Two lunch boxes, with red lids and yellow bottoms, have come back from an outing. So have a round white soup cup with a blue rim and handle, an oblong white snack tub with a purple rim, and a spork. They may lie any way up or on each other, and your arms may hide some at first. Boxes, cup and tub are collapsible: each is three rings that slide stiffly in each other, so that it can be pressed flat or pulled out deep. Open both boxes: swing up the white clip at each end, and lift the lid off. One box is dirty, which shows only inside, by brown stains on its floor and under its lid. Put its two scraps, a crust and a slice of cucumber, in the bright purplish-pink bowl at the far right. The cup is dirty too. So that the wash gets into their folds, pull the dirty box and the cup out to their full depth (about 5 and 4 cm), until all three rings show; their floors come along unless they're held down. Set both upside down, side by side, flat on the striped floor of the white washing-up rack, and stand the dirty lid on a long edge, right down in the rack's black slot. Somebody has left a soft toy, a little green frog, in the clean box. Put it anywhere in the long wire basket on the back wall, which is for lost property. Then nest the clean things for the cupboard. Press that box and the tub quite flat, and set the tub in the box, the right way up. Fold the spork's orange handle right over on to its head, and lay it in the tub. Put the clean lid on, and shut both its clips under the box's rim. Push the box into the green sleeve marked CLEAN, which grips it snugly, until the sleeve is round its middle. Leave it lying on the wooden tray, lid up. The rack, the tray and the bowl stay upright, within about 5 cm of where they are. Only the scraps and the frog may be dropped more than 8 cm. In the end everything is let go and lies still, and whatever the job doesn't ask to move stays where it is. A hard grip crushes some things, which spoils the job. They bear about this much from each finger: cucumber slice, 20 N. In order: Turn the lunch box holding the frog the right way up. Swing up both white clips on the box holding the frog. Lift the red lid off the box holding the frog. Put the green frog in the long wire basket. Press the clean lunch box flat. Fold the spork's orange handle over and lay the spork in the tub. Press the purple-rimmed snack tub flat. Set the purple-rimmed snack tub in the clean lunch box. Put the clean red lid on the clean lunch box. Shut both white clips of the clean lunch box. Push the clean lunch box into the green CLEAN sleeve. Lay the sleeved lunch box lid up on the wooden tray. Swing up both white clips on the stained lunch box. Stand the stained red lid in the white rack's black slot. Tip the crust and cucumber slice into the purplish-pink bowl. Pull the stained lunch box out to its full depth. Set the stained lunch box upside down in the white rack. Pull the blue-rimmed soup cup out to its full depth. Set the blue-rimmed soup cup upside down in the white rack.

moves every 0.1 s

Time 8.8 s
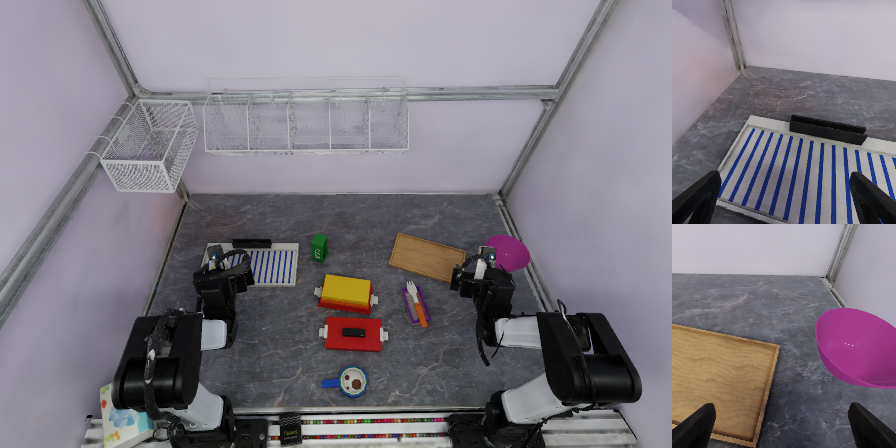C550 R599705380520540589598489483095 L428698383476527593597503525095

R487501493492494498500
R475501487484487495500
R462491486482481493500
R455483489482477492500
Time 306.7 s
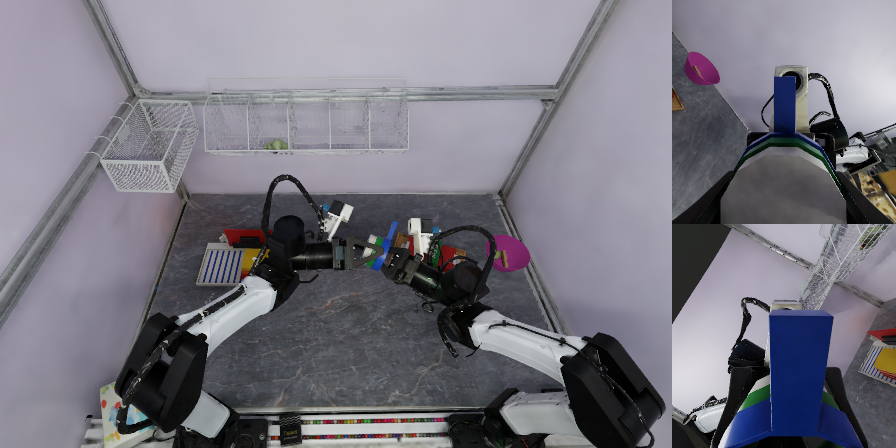C550 R517642352412476541500586550000 L527645352599499510504414450070

R493504500 L501500498
R493504500 L501500498
R493504500 L501500498
R493504500 L501501497
R494504500 L502500497
R511508491500498499500 L502504496499502501490
R529512482500496498500 L502507496498502502490
R543521479499496496540 L488514499499502508490
R550526480497497494540 L472520506499501513490
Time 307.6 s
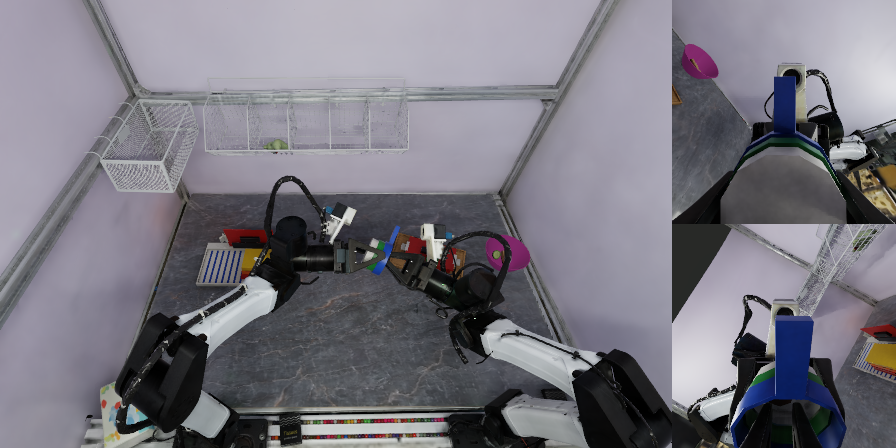C550 R526645349412478541502586550026 L527647351600502507505414450070

R537530485496496487540 L461520510500500515490
R527531489496496482540 L455518512501498515490
R520533492496495478540 L458518507502499515490
R518535496496496476530 L461518503502500514490
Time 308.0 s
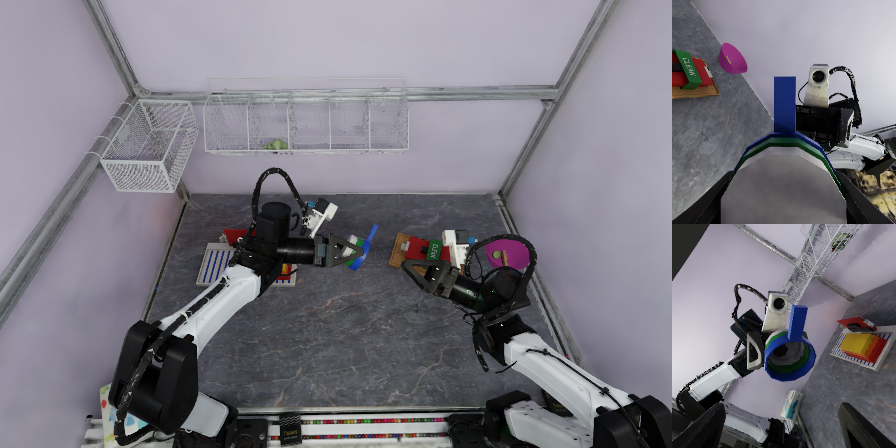C550 R537649347410490542515585551085 L516651356598516510519417447070

R517531498497496477514 L462518502502501514490
R516529497498496478505 L461519501502501514490
R516530495498496479500 L460521502501501514490
R517531494497496479500 L459527502500502515490
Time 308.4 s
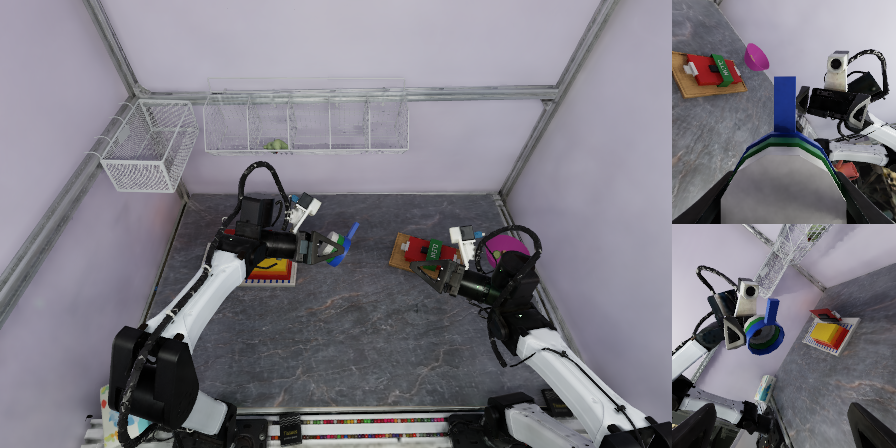C550 R542654348410509542532579552094 L505653360595527513530425441070

R518529493498496479500 L456534504498502517490
R519527492498496479500 L452536504498502518490
R519529492498496478500 L444538507500501521490
R520532492497496477500 L438541508502500523490
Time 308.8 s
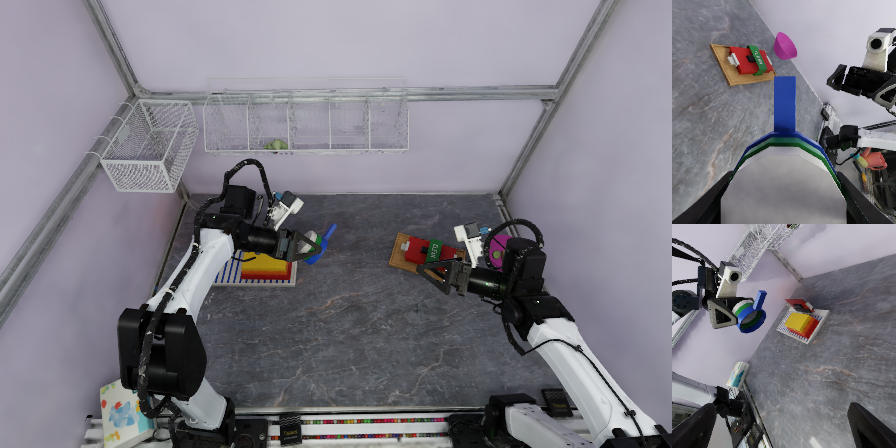C550 R548657349413526543548569555094 L490661366589542516542434437070

R524535492497496473500 L433543510503500525490
R530537494498497469500 L432545511503500526490
R538540496499498463500 L432546513503500526490
R544543497500498458500 L431546513502500526490
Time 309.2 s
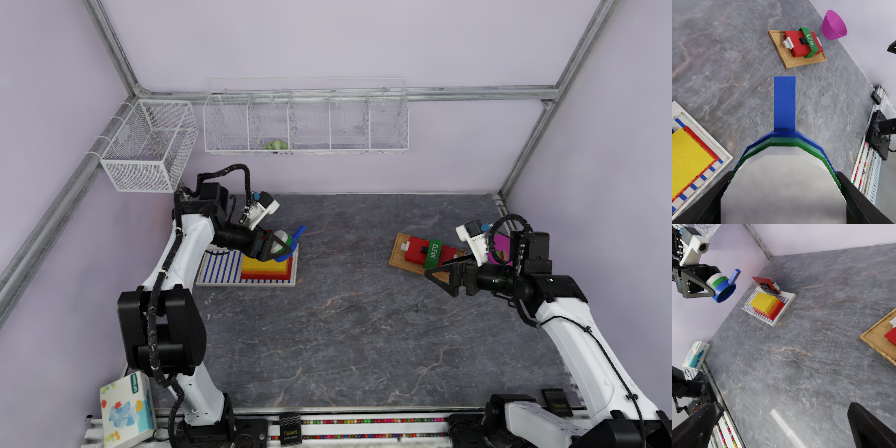C550 R557664352425549545566549557094 L470672374577560523557453433070

R548543498500499456500 L431547513502499525490
R550541500500499455500 L430547514502498525490
R548540500500499457500 L431547514502498525490
R547538500499500458500 L430546516503498525490
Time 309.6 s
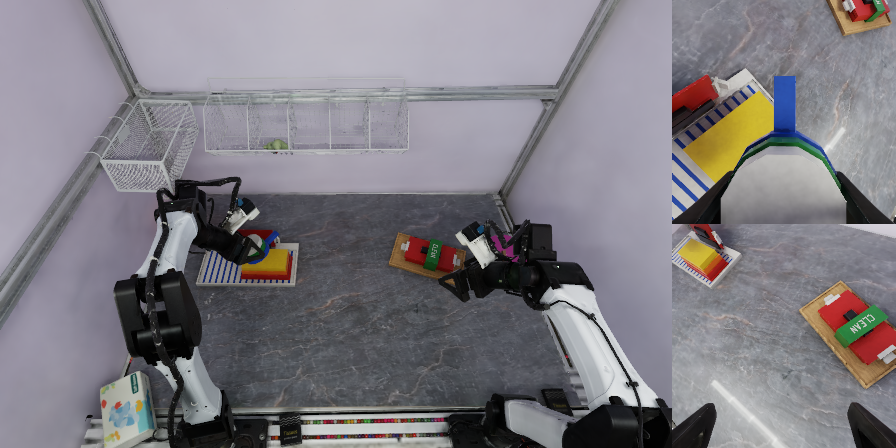C550 R570674354451573549580514559094 L450685381560575529568472432070

R534530497498500470500 L430546517503498525490
R522521495496500482500 L429547517503497524490
R511515493495500491500 L434546514501497522490
R506513492495500496500 L439545511500497520490
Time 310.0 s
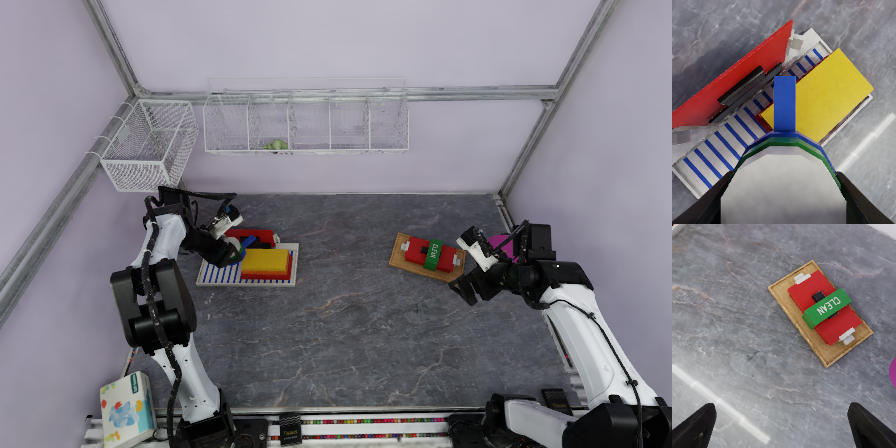C550 R577678355467580551581496558094 L431699388541584535573493432070

R503511492495500498500 L448542507499497516490
R501511492494500500500 L455538503498497514490
R500510492495500500500 L469528498497497509490
R500509494495500501500 L481521493496497505490
